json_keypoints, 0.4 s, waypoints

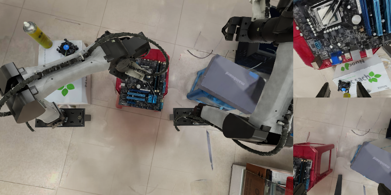R 275 -355 309, 46 2 -89, -1 -100 -3, 93. L 195 16 126, 9 -8 -99, -89 45 -12, 36. Camera -5 -12 808, 12 -8 -99, -1 -100 8
{"right": {"points": [220.6, -357.1, 416.1, 276.1, -298.1, 311.0, 274.8, -411.2, 307.7]}, "left": {"points": [183.9, 25.7, 245.0, 169.5, 28.7, 122.6, 219.6, 3.3, 129.1]}}

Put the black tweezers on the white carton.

{"left": {"points": [163.5, -73.7, 190.3, 155.3, -57.7, 68.5, 181.6, -106.4, 73.0]}}
